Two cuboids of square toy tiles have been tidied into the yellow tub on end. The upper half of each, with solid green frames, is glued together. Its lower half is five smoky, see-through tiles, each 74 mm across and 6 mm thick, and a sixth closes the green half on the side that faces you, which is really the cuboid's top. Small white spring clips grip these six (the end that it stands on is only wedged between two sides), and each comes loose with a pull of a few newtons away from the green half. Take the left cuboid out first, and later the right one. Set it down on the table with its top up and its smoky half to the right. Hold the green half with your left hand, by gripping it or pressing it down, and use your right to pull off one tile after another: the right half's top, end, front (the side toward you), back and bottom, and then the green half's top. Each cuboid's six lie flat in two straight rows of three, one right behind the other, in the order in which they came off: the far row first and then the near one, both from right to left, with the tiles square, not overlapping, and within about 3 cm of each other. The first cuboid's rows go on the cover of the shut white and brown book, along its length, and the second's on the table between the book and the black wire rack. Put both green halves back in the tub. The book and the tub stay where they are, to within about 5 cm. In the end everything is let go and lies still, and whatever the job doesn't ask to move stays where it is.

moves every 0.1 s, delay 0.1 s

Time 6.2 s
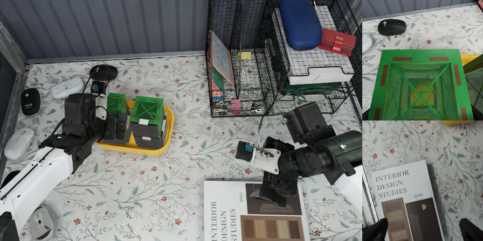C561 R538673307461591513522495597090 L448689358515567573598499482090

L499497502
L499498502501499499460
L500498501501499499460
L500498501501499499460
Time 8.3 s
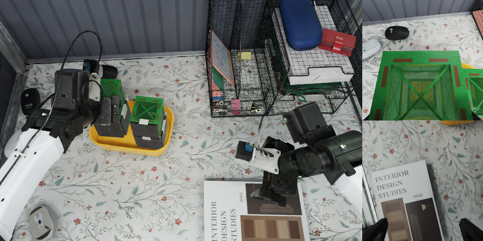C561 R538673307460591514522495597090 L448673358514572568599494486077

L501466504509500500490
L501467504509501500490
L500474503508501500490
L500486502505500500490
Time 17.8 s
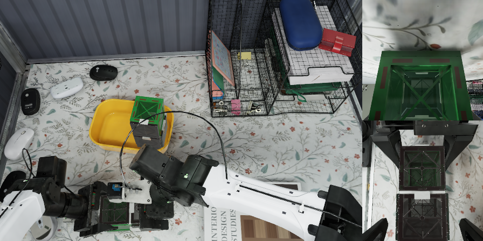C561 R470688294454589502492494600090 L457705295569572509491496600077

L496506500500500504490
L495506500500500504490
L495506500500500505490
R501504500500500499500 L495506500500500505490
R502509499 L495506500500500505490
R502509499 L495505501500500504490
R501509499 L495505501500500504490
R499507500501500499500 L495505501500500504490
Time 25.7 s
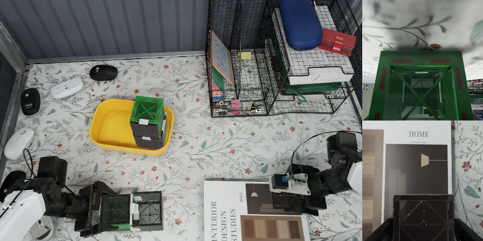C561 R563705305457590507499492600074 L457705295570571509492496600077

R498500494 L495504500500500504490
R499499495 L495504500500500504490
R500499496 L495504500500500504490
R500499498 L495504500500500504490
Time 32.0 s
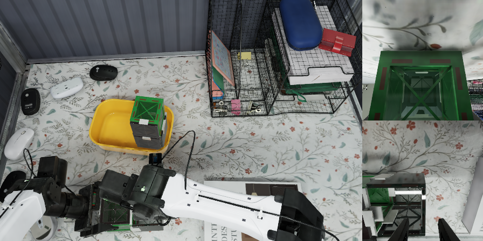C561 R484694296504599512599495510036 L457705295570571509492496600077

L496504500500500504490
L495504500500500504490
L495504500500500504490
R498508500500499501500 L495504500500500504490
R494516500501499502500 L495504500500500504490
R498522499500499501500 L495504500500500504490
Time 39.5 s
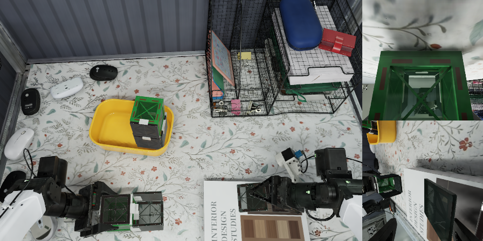C561 R545696304427567512568573503067 L457705295570571509492496600077

L496504500500500504490
R507497496500498500500 L496504500500500504490
R513495492499495499500 L495504500500500504490
R520489498500497499500 L495504500500500504490
R521485502500499499500 L495504500500500504490
R502485497504493496500 L496504500500500504490
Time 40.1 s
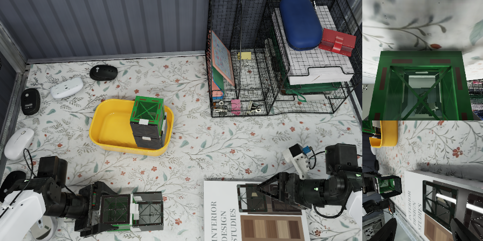C561 R550693307428568515569572505067 L457705295570571509492496600077

R482486490508486493500 L496504500500500504490
R466491485510480491500 L495504500500500504490
R464495488512481490500 L495504500500500504490
R466497493512483490494 L496504500500500504490
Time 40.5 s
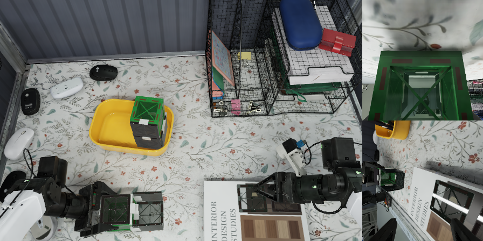C561 R543687305429569511569568524067 L457705295570571509492496600077

R466499496512485490494 L496504500500500504490
R466501496511485489494 L495504500500500504490
R467502496511485489500 L495504500500500504490
R468504496511485489500 L496504500500500504490
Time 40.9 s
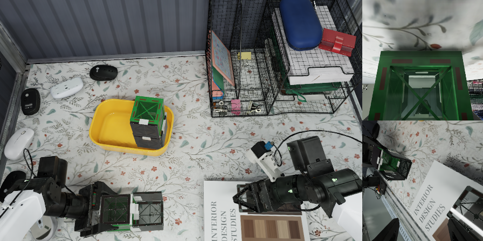C561 R531686300432573504566560545061 L457705295570571509492496600077

R468506496510484489500 L496504500500500504490
R468507496511484488493 L495504500500500504490
R468505496512483488493 L495504500500500504490
R469505495514482489492 L496504500500500504490
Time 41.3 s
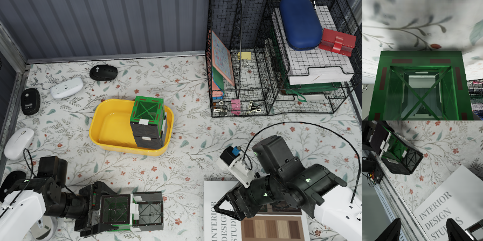C561 R517685295439579495557549566055 L457705295570571509492496600077

R470505495514482489495 L495504500500500504490
R470505496515481489495 L495504500500500504490
R469504498516481489500 L496504500500500504490
R469504497516481489500 L496504500500500504490
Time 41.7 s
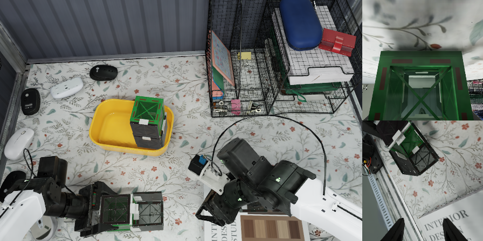C561 R505685292446584492544536583047 L457705295570571509492496600077

R470505496516481488500 L495504500500500504490
R471506495516481487494 L495504500500500504490
R472506495516480487494 L496504500500500504490
R473507495516480486494 L496504500500500504490
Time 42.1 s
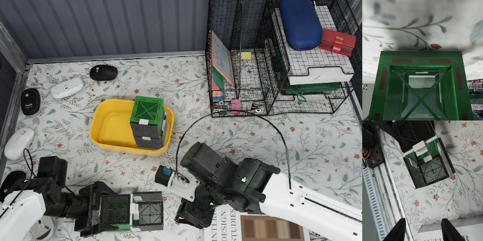C561 R492683289454588494526520594043 L457705295570571509492496600077

R474507495516480486500 L495504500500500504490
R474509494516480486500 L495504500500500504490
R476510494515480486500 L495504500500500504490
R488511497512486488500 L496504500500500504490
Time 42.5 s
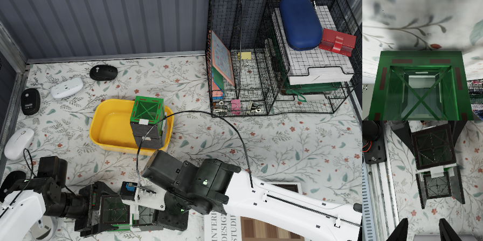C561 R479682286461592497505505600039 L457705295570571509492496600077

R495519499509490490500 L496504500500500504490
R501524499507494491500 L496504500500500504490
R498526499506495492500 L495504500500500504490
R496526498506495494500 L495504500500500504490
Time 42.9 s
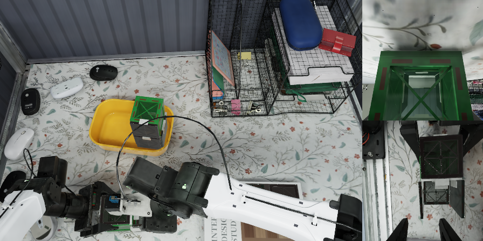C561 R475684285467594500494498600039 L457705295570571509492496600077

R496520500505497495500 L496504500500500504490
R499518501504498496500 L496504500500500504490
R502519501503499496500 L495504500500500504490
R503521500503500496500 L495504500500500504490
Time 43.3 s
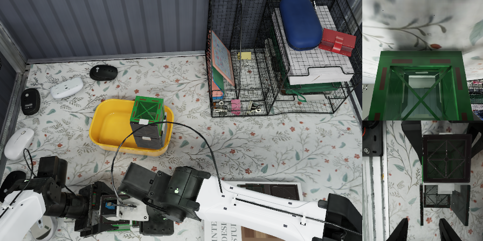C561 R473687284468595501491496600039 L457705295570571509492496600077

R505524499502500495500 L495504500500500504490
R505525498502500494500 L496504500500500504490
R504522498502500495500 L496504500500500504490
R504520499502500495500 L495504500500500504490
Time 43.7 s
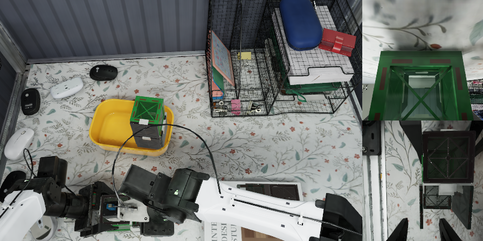C561 R474689284468595501491495599039 L457705295570571509492496600077

R505519499502500495500 L495504500500500504490
R505517500502500495500 L495504500500500504490
R505517499502500495500 L495504500500500504490
R505516499502500495500 L496504500500500504490
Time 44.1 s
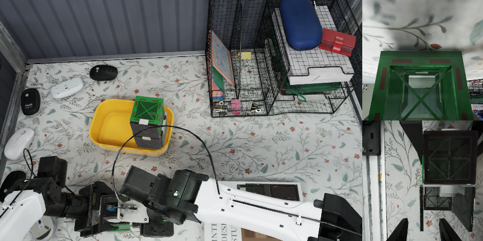C561 R473690284468595501491495599039 L457705295570571509492496600077

R505516499502500495500 L495504500500500504490
R505514499501500495500 L496504500500500504490
R503509500501500497500 L495504500500500504490
R502504501 L496504500500500504490
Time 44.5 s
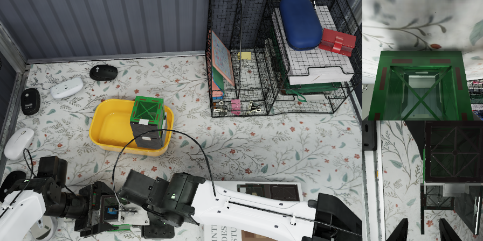C561 R474694284471596502490495599039 L457705295570571509492496600077

R501500500 L496504500500500504490
L495504500500500504490
R499498500 L495504500500500504490
R499498500 L496504500500500504490
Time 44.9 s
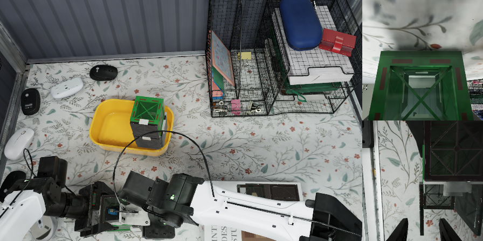C561 R475695284473596503491494599039 L457705295570571509492496600077

R499498500 L496504500500500504490
R499498500 L495504500500500504490
R500498500 L495504500500500504490
R499498500 L496504500500500504490
L496504500500500504490
R499498500 L495504500500500504490
R496504500500500502500 L495504500500500504490
R493511500501500503500 L496504500500500504490
R497519498500500501500 L496504500500500504490
R502525496499500499500 L495504500500500504490
R502519497499500498461 L495504500500500504490
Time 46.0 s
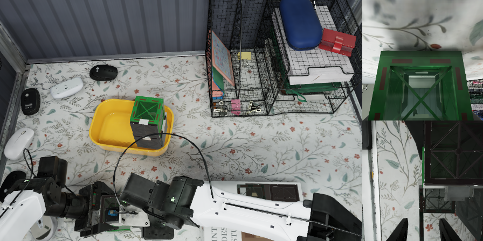C561 R474697284471596504490493599039 L457705295570571509492496600077

R501513498499501499461 L496504500500500504490
R499508499499501499484 L496504500500500504490
R499507499500501499495 L496504500500500504490
R499507499500500499495 L496504500500500504490
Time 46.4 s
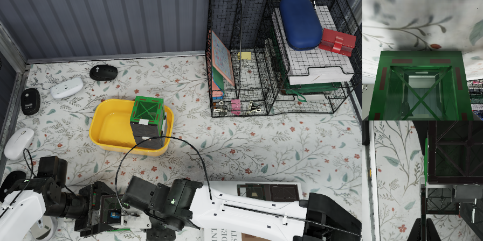C561 R475699284472596503490494599006 L457705295570571509492496600077

R499507499500500500495 L496504500500500504490
R506502502500501501495 L495504500500500504490
R513497504500501502495 L495504500500500504490
R521496505 L496504500500500504490
R528496505499502500495 L496504500500500504490
R540489505499501496495 L496504500500500504490
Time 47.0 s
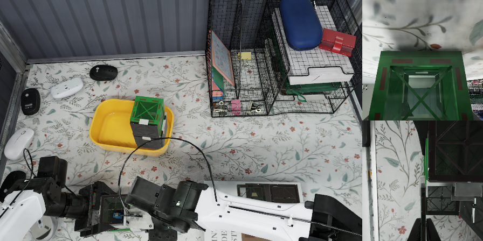C561 R475699283468595504491493599006 L457705295570571509492496600077

R551483504500502493495 L496504500500500504490
R558476506507502491495 L495504500500500504490
R562471508513502490495 L495504499500501504490
R557470513520503492495 L495504499500501504490
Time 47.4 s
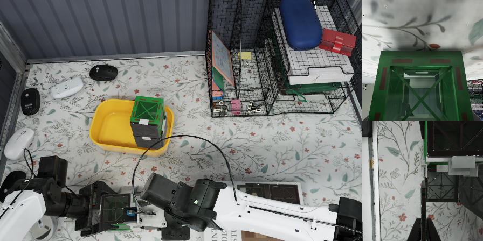C561 R485696284468595506492491599006 L457705295570571509491496600077

R544472518524502497495 L495504499500501504490
R540478522527503498495 L495504499500501504490
R537481523528503499495 L495504499500501504490
R535483524529503501495 L495504499500501504490
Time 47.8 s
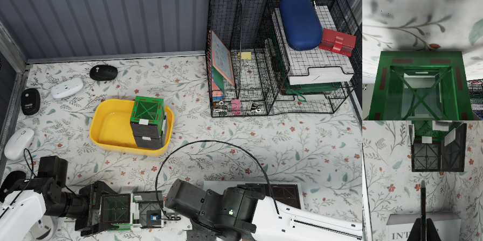C561 R498691288472593526493471595006 L457705295570571509491496600077

R534484527530503502495 L495504499500501504490
R534487527531503502495 L495504499500501504490
R532488527531504502495 L495504499500501504490
R530491526530504502495 L495504499500501504490
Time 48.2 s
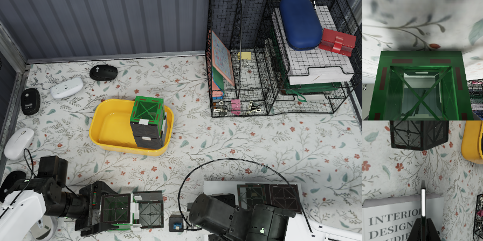C561 R510691293474583549493448585006 L457705295570571509491496600077

R525491525527504503495 L495504500500501504490
R520490523524503504495 L495504500500501504490
R512490521520503505495 L495504500500501504490
R508492518516503505495 L495504500500501504490
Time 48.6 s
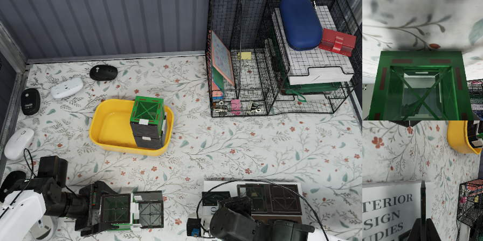C561 R519694297475571566493430572006 L457705295570571509491496600077

R506493517513503505495 L495504500500501504490
R505494514511503504495 L495504500500501504490
R505493512509503503495 L495504500500501504490
R506495511506503502495 L495504500500501504490
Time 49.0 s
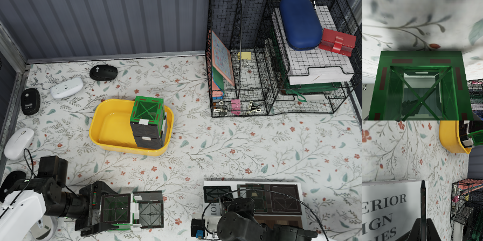C561 R520695300473563573494423564006 L457705295570571509491496600077

R506497510505503501495 L495504500500501504490
R507499509504504500495 L495504500500501504490
R507500508503503500495 L495504499500501504490
R507500507502503499495 L495504499500501504490
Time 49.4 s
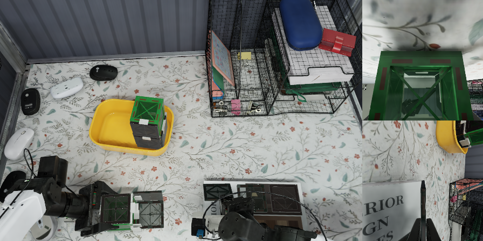C561 R520695301472560575496421562006 L457705295570571509491496600077

R507500506502503499495 L495504500500501504490
R507499505501503499495 L495504500500501504490
R507499505501503499495 L495504500500501504490
R507499505501503498495 L495504500500501504490
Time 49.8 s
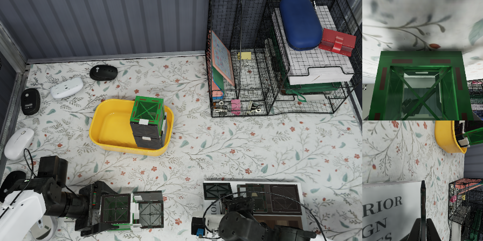C561 R520695302472560575496421561006 L457705295570571509491496600077

R507499505501503498495 L495504500500501504490
R507499504 L495504500500501504490
R506499503 L495504499500501504490
R505499502 L495504499500501504490
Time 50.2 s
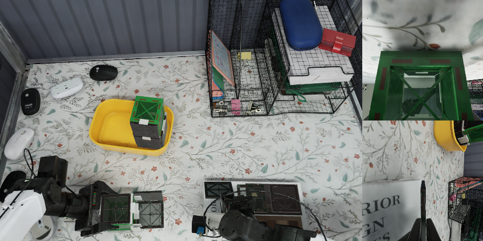C561 R521695302473559576497421561006 L457705295570571509491496600077

R504499501 L495504500500501504490
R503499500 L495504500500501504490
R502499500 L495504500500501504490
L495504500500501504490
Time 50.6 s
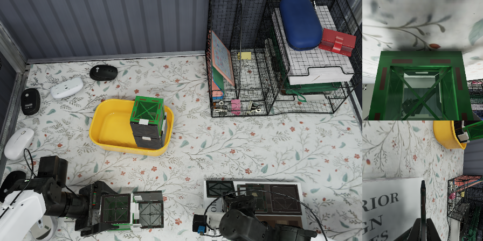C561 R522695303475559577497420561006 L457705295570571509491496600077

L495504500500501504490
L495504500500501504490
L495504500500501504490
R499499497 L495504500500501504490
R499499494 L495504500500501504490
R499499495 L495504500500501504490
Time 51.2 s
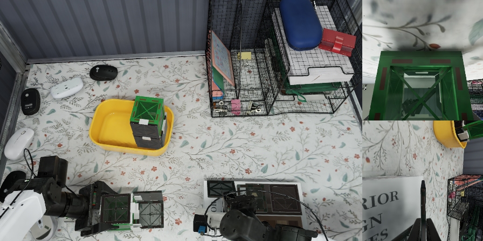C561 R522695303476559577496420560006 L457705295570571509491496600077

R498499496 L495504499500501504490
R497499497 L495504499500501504490
R497499497 L495504500500501504490
R496499497 L495504500500501504490
R496499497 L495504500500501504490
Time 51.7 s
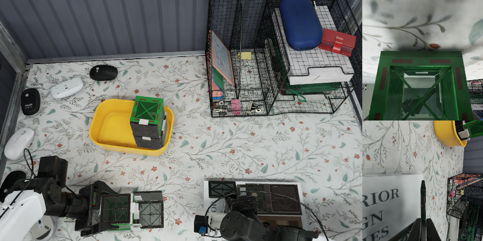C561 R523695303477559577496420560006 L457705295570571509491496600077

R496499497499499502540 L495504500500501504490
R496499498499499502540 L495504500500501504490
R496498499499499502540 L495504500500501504490
R494497500500499503524 L495504500500501504490
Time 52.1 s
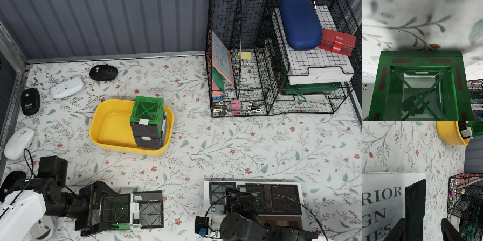C561 R524696302477560577495421561047 L457705295570571509491496600077

R494496500500499503517 L495504500500501504490
R495496501501499503506 L495504500500501504490
R495496501501500503500 L495504500500501504490
R496496501501500503500 L495504500500501504490
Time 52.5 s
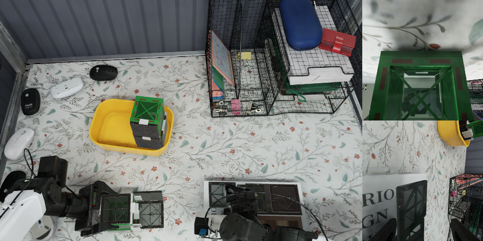C561 R523696301477560576495421561067 L457705295570571509491496600077

R497497501 L495504500500501504490
R507499494501504499500 L495504500500501504490
R517502486500507495500 L495504499500501504490
R510492479500504497500 L495504499500501504490
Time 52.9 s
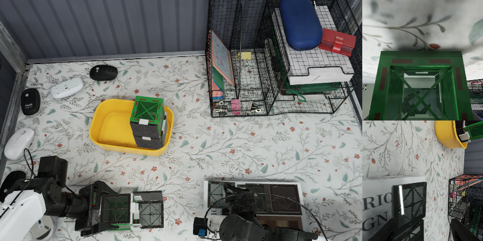C561 R522695300475560576497421561067 L457705295570571509491496600077

R503482479500502500500 L495504499500501504490
R492482490494502499500 L495504500500501504490
R485489501487503497500 L495504500500501504490
R479499508481502493492 L495504500500501504490
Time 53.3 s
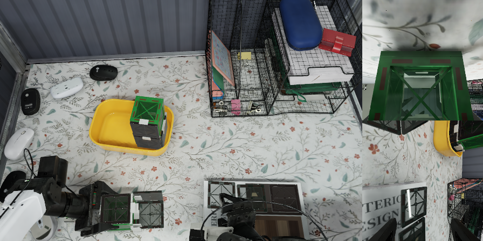C561 R517688294471561574499422563067 L457705295570571509491496600077

R476508508477500492492 L495504500500501504490
R472509505475497493490 L495504500500501504490
R470508503475495495495 L495504500500501504490
R470507501474494495493 L495504500500501504490
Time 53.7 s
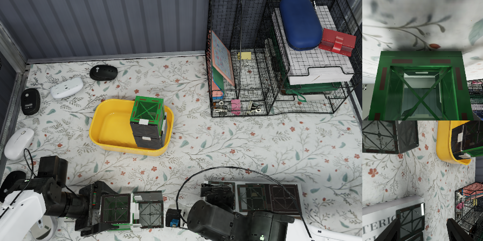C561 R505686299474574562500436577057 L457705295570571509491496600077

R470507500474494495495 L495504499500501504490
R470507500474493495493 L495504500500501504490
R471508499474493495495 L495504500500501504490
R473509498473493494492 L495504500500501504490
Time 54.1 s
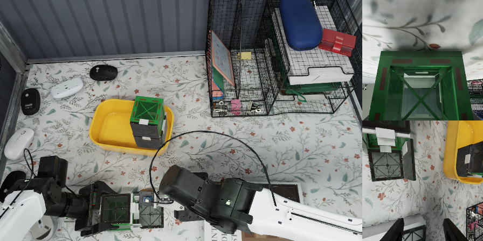C561 R491683303470585544498454589048 L457705295570571509491496600077

R473508497473493494494 L495504500500501504490
R474509497472494494492 L495504500500501504490
R479510495473494493494 L495504500500501504490
R491513492478495492500 L495504500500501504490
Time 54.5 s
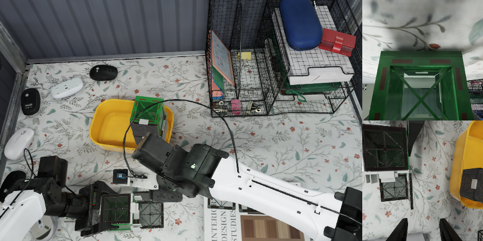C561 R476681307466591524495473596038 L457705295570571509491496600077

R501522488482496492500 L495504500500501504490
R507528486486496493500 L495504500500501504490
R506530490489497494500 L495504499500501504490
R504529494491498495500 L495504499500501504490
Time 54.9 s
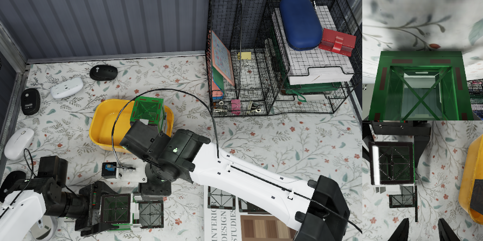C561 R472683306467594511492486599036 L457705295570571509491496600077

R506525496493498495500 L495504499500501504490
R508525496494499495500 L495504500500501504490
R510525496495499494500 L495504500500501504490
R511527495495499494500 L495504500500501504490
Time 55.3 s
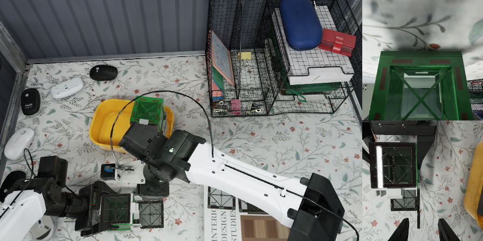C561 R470685305467594508492489599036 L457705295570571509491496600077

R511527495495499494500 L495504500500501504490
R511527495495499494500 L495504500500501504490
R511525495495499494500 L495504500500501504490
R510522496495499494500 L495504500500501504490
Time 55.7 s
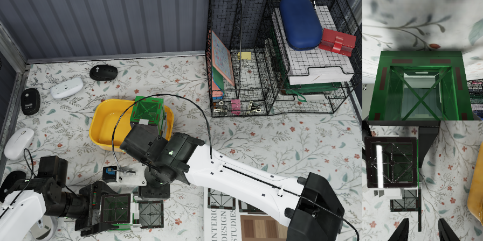C561 R471688305467594507492490599036 L457705295570571509491496600077

R510520496495499494500 L495504499500501504490
R510519495495499494500 L495504500500501504490
R510518496495499494500 L495504500500501504490
R510518496495499494500 L495504500500501504490
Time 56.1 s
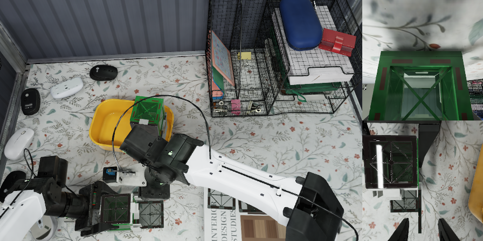C561 R471689305468594507491490599036 L457705295570571509491496600077

R510516496496499495500 L495504500500501504490
R510512496497499495500 L495504500500501504490
R507506496498499497500 L495504500500501504490
R503501498 L495504500500501504490
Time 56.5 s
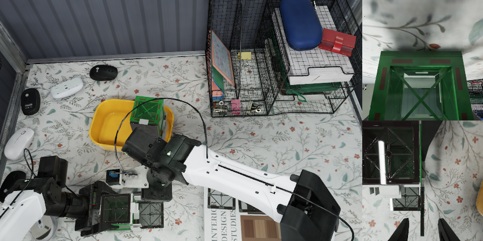C561 R473693304472596504491494599036 L457705295570571509491496600077

L495504500500501504490
L495504500500501504490
L495504500500501504490
L495504499500501504490
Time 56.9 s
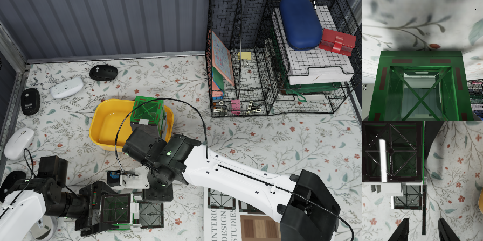C561 R474694304472596503490494599036 L457705295570571509491496600077

R497507502501500501500 L495504499500501504490
R495514504501501503500 L495504499500501504490
R497521503501501502500 L495504500500501504490
R498522502501501501500 L495504500500501504490
R496513503501500502464 L495504500500501504490
